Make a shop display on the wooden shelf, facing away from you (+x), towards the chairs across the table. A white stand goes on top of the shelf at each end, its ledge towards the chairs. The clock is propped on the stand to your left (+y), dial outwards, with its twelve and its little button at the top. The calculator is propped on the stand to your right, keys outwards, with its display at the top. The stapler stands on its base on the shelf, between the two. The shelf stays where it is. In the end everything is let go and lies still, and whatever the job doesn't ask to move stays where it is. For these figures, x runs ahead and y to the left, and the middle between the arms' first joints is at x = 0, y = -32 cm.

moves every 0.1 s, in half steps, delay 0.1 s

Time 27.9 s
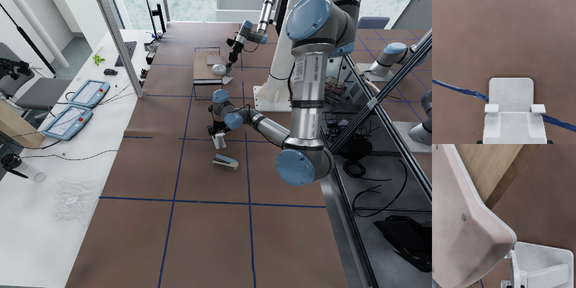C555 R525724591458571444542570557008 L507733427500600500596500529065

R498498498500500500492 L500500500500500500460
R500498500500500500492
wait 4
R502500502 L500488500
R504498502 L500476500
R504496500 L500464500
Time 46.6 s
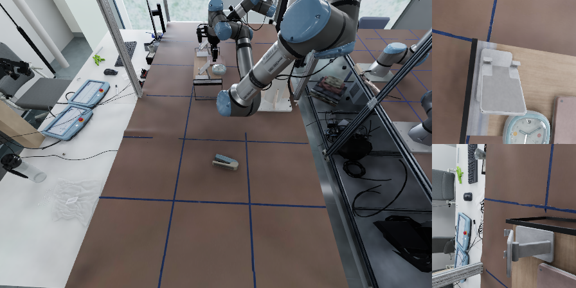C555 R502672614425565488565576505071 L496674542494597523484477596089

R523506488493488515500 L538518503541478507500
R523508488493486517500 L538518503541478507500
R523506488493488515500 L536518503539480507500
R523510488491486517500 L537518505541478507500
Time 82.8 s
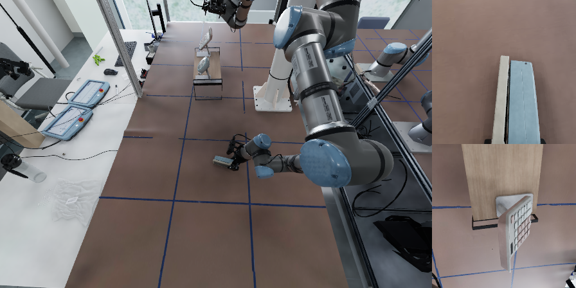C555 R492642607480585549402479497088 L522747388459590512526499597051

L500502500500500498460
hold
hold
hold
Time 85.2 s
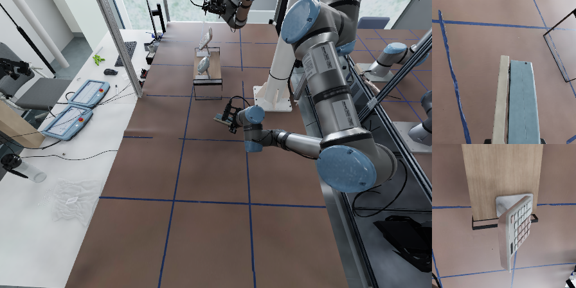C555 R492642607480585549402479497088 L523704437478578558533450580051

L502398648543510486490
L503392654545512486490
L502416618535510489490
L504414620535510489490
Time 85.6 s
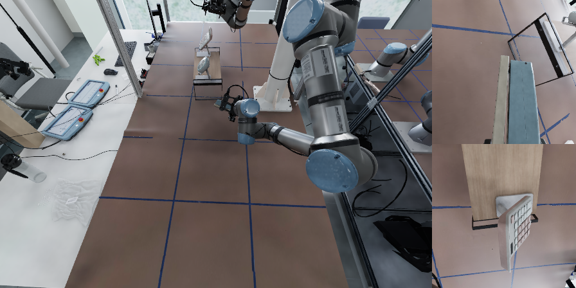C555 R492642607480585549402479497088 L524694452484569570533437570051

L502414622535510489490
L503406632539510487490
L502398644543510486490
L502394650545512486490
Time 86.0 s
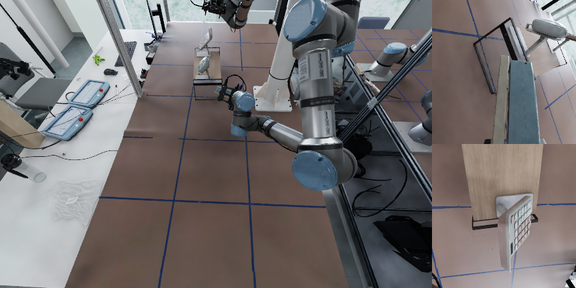C555 R492642607480585549402479497088 L524682469491557582532424556051

L503392652545512486490
L502418616535510489490
L502416616535510489490
L502414620535510489490
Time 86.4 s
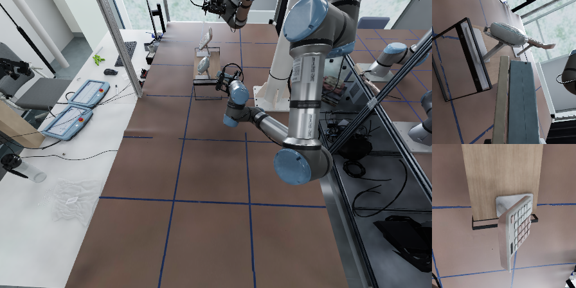C555 R492642607480585549402479497088 L524671486497542591529414541051

L503406632539510487490
L505426606531508489490
L504448576521506492490
L502470544512504495490
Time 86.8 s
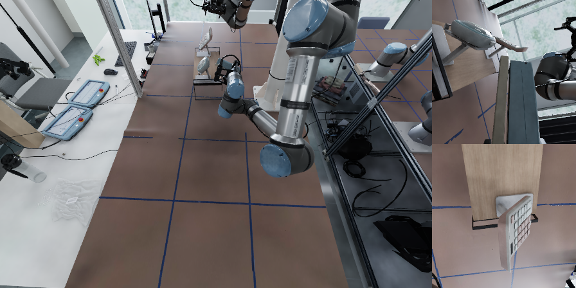C555 R492642607480585549402479497088 L524661499502529596526407527051

L502484522506502498490
L501492510
L500496504
hold
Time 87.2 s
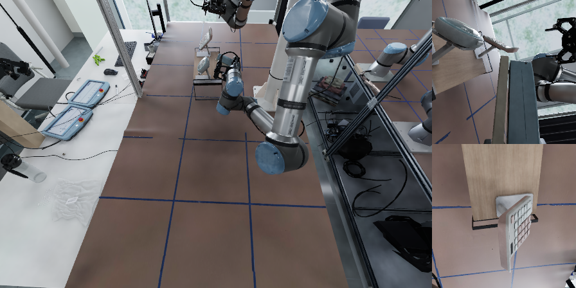C555 R492642607480585549402479497088 L525659502503526596526407525051

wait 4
L495508516
L484526568
L474548643498498502490
L469568729498496502490
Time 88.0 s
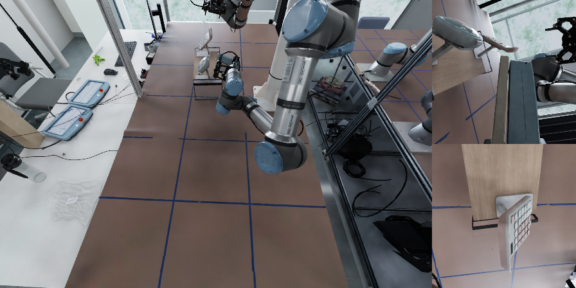C555 R492642607480585549402479497088 L523661507503526596526406524051

L475558703
L485562756498496502490
L502558791496496502490
L508544738
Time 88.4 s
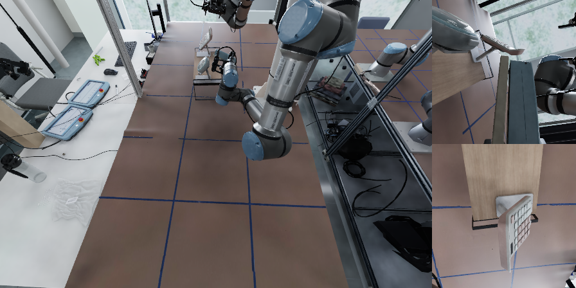C555 R492642607480585549402479497088 L520669535502527596526407526051

L522534759496496502490
L532522742494498504490
L533514708496498504490
L529506650
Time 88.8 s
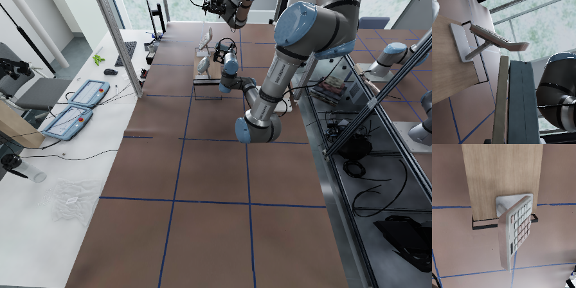C555 R492642607480585549402479497088 L523673565500529596527408528051

L520502593
L512500551
L506500526
L503500514
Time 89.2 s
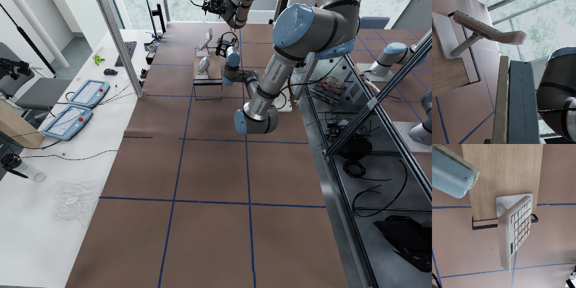C555 R492642607480585549402479497088 L525674576499529596528408528051

L502500506
hold
hold
L500500496
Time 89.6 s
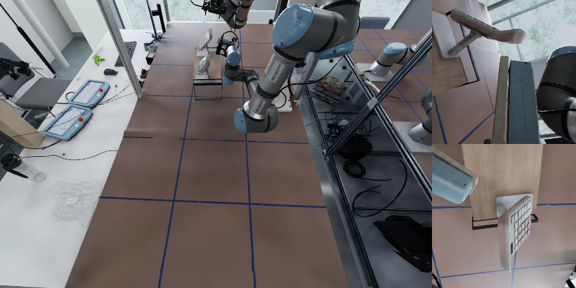C555 R492642607480585549402479497088 L525674577499529596528408528051

L498500496
L498500496
L498500496
L500500496
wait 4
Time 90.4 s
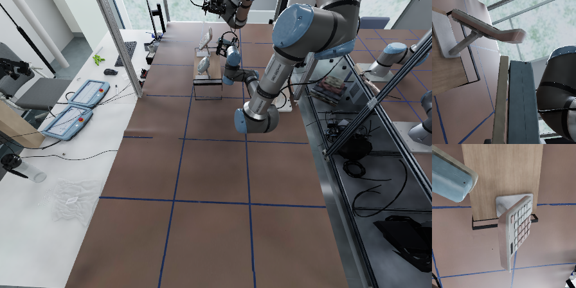C555 R492642607480585549402479497088 L525674577499529596528408528051

hold
R500460500492484497483
R500420498486470495483
R498422498486472495483
R498436498490478497490
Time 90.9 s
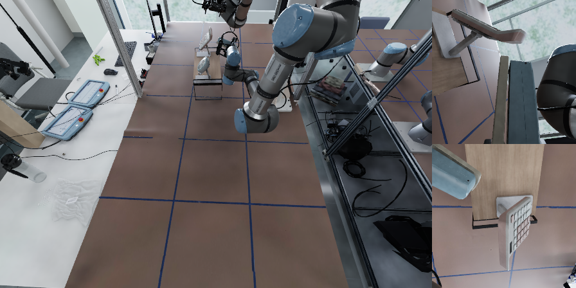C555 R492637607478587545402481491074 L525674577499529596528408528051

R500460500494486499500
R500478500496492500500
R500488500
R500492500
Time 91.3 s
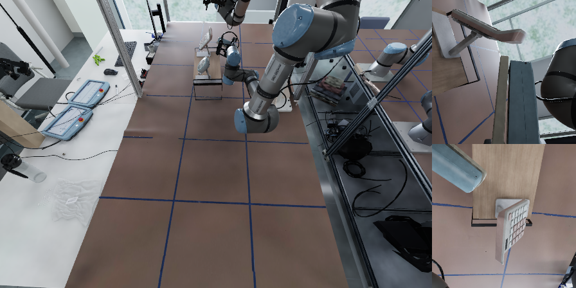C555 R492632607477588542403481486071 L525674577499529596528408528051

R500496500
hold
hold
hold
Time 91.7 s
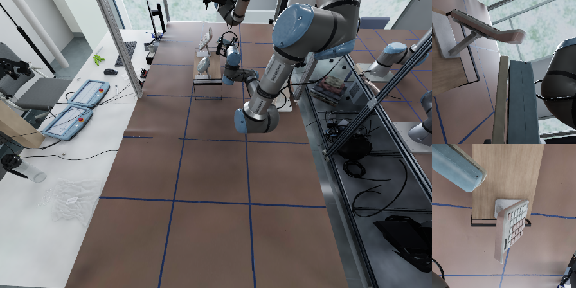C555 R492631607476588541403480485071 L525674577499529596528408528051

R500506496500498498500
R499520490496492496500
R502540480487480493500
R507562469481466490500
R516580456473450486500
R528590446466436483500
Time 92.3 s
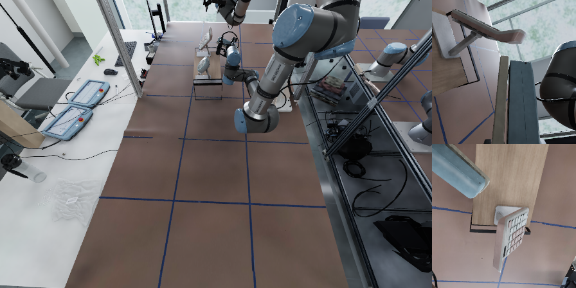C555 R492635604475590535404482479071 L525674577499529596528408528051

R543592438460424481500
R559586435458414483500
R575574434457408486500
R591556436457404490500
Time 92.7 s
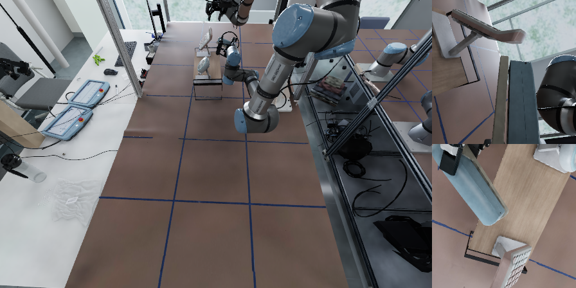C555 R497647596475596509415482450071 L525674577499529596528408528051

R601538441457406494500
R606522449459410495500
R603508457466420499500
R592500466472432500500
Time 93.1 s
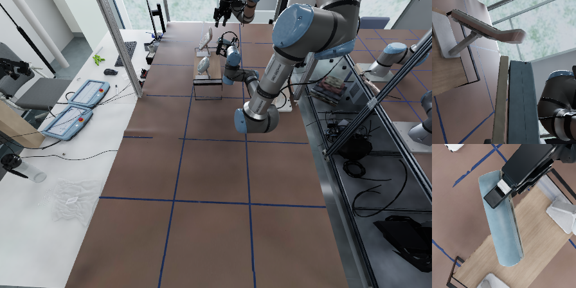C555 R508651589479596483439473425071 L525674577499529596528408528051

R572498478478450502500
R549498486486466501500
R530500494492480501500
R518502497496490498500
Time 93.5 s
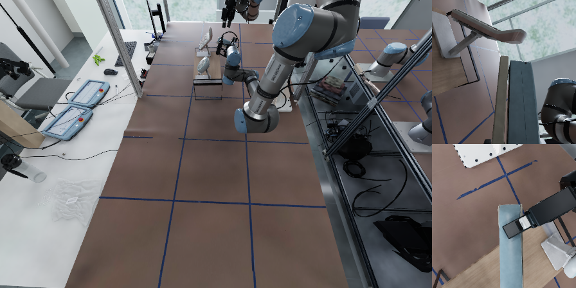C555 R515651586483594471454466418071 L525674577499529596528408528051

R510502499
R506502500
hold
hold
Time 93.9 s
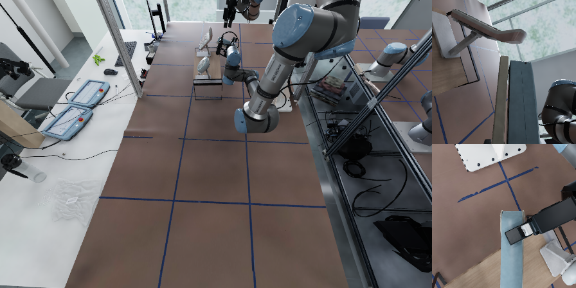C555 R517651586484594469457465417071 L525674577499529596528408528051

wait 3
R496512496
R495524492
R495534490
R495542488
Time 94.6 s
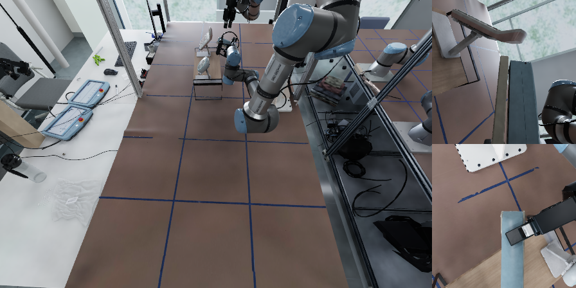C555 R517652586484594469456466417071 L525674577499529596528408528051

R495546486500502500500
R495546486
R495546486
R495544486
